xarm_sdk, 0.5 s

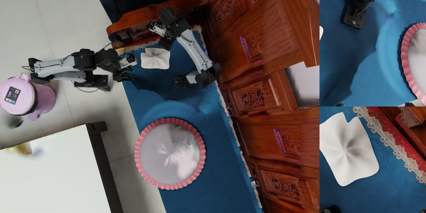R 196 -150 222, 12 21 -97, 91 -42 2, 85. L -4 23 271, -20 -72 -67, -89 -15 43, 55. Camera -205 -127 1319, 4 0 -100, 2 -100 0
right.set_servo_cartesian([195.8, -149.9, 221.5, 178.9, -13.8, 65.5])
right.set_gripper_position(779)
left.set_servo_cartesian([-4.3, 23.2, 270.6, 147.5, -37.6, -59.2])
left.set_gripper_position(510)

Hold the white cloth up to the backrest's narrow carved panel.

right.set_servo_cartesian([174.8, -120.3, 202.4, 179.4, -11.7, 77.3])
right.set_gripper_position(776)
left.set_servo_cartesian([-68.4, -4.2, 261.3, 142.9, -42.4, -73.7])
left.set_gripper_position(498)
